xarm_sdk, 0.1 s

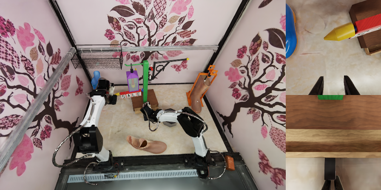R 365 14 30, 59 7 -80, 16 -99 3, 4. L 385 288 218, 47 -7 -88, -15 -99 0, 33. Camera -137 84 911, 64 -3 -77, -4 -100 0
right.set_servo_cartesian([365.1, 14.0, 29.6, 177.6, -36.7, 10.9])
right.set_gripper_position(40)
left.set_servo_cartesian([384.7, 288.1, 218.3, 179.9, -28.1, -8.5])
left.set_gripper_position(314)

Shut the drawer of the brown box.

right.set_servo_cartesian([388.6, 23.7, 35.5, 180.0, -37.4, 10.4])
right.set_gripper_position(34)
left.set_gripper_position(317)
